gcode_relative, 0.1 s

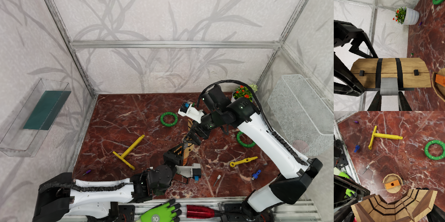R 252 -38 289, 15 56 -82, 90 -43 -12, 93. L 197 -4 249, 86 -50 -8, -15 -10 -98, 23. Camera -124 66 885, 63 -1 -78, -1 -100 1

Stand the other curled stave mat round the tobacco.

T1 G91 G1 X-0.3 Y-0.5 Z0.0 A0.0 B0.0 C0.0 S92.9
T2 G91 G1 X1.0 Y1.0 Z1.6 A-0.2 B-0.3 C0.4 S0.0
